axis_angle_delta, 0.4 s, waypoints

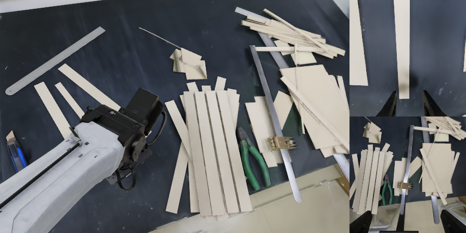R 273 -346 304, 46 1 -89, 2 -100 0, 95. L 301 79 27, 11 2 -99, 49 -87 3, 36. Camera 138 59 599, 41 -19 -89, -20 -97 11

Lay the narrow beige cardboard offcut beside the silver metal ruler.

right position: 0.0 0.0 0.0
left position: -0.5 0.5 -1.6; rotation: 0.76 0.64 0.07 2.9; gripper: 3.7
